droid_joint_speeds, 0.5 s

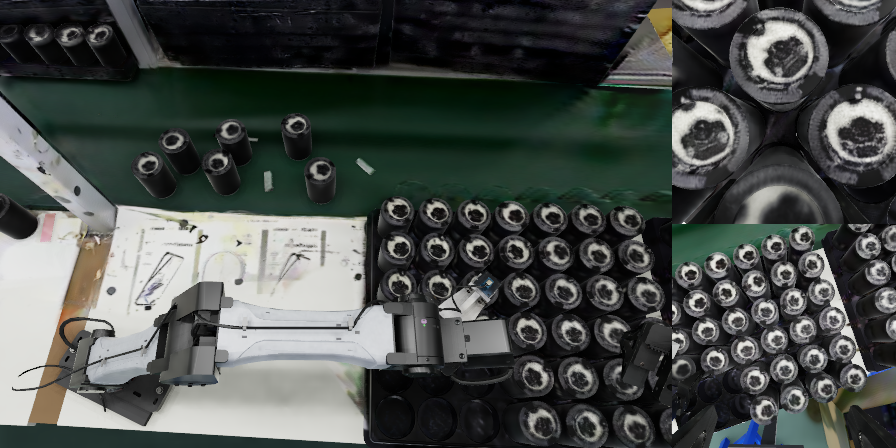R joints -13 75 97 -83 -6 -12, 272 -371 306, 49 0 -87, 1 -100 0, 95. L joints -67 138 127 -57 -19 -38, 269 -161 87, 44 -19 -88, -42 -91 -1, 61. Camera 70 -52 801, 38 16 -91, 38 -92 0

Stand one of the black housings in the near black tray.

[0.00, 0.00, 0.00, 0.00, 0.00, 0.00, 0.00, -0.03, -0.10, -0.36, 0.33, -0.08, 0.00, 0.22]
